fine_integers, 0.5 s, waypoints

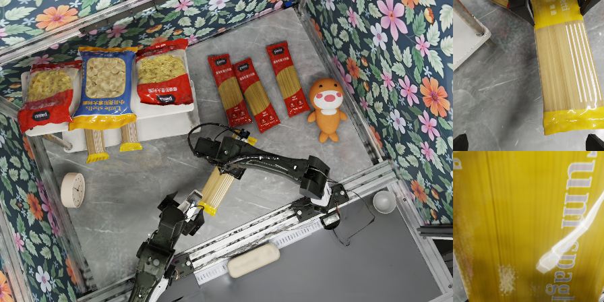R 240 -48 161, -1 -1 -100, -80 -60 1, 72. L 174 123 236, 47 -51 -72, -84 -50 -19, 93. Camera 51 44 1524, 17 -7 -98, -41 -91 0
24033,-4793,16073,27949,-14079,-91,7211,17399,12327,23610,23289,-14445,10619,9322

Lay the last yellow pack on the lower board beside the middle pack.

23971,-4157,16769,28035,-14276,55,5240,14844,7909,23249,22821,-11427,10371,9328
